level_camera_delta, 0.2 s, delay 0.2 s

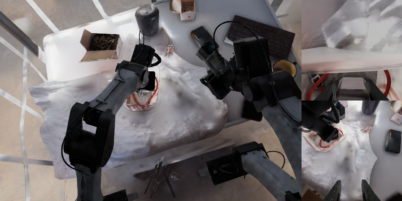R 126 647 292, -45 78 44, 71 2 70, 34. L -87 842 361, 0 96 28, 100 1 -5, 51. Camera 859, -6 94 32, 100 7 0

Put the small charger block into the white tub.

R500500500500500500499 L498432497500502500501
